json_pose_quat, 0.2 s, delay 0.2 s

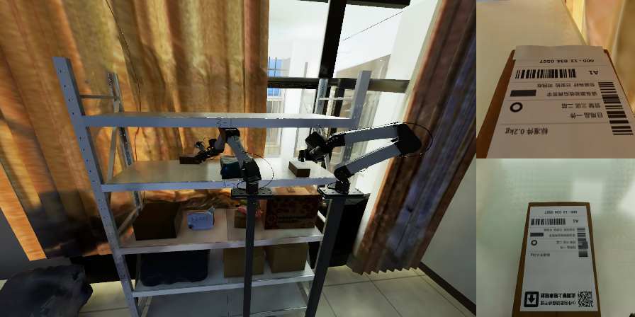R 198 -120 125, 81 6 -58, 6 -100 -2, 91. L 473 615 34, 5 95 -30, 100 -5 0, 78. Camera -731 337 449, 94 -4 -33, -4 -100 1
{"right": {"position": [0.198, -0.120, 0.125], "rotation": [0.023, -0.889, -0.020, -0.457], "gripper": 0.091}, "left": {"position": [0.473, 0.615, 0.034], "rotation": [0.409, -0.584, -0.554, -0.429], "gripper": 0.078}}

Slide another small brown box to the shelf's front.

{"right": {"rotation": [0.023, -0.889, -0.021, -0.456], "gripper": 0.092}, "left": {"position": [0.469, 0.629, 0.048], "rotation": [0.422, -0.572, -0.551, -0.436], "gripper": 0.071}}
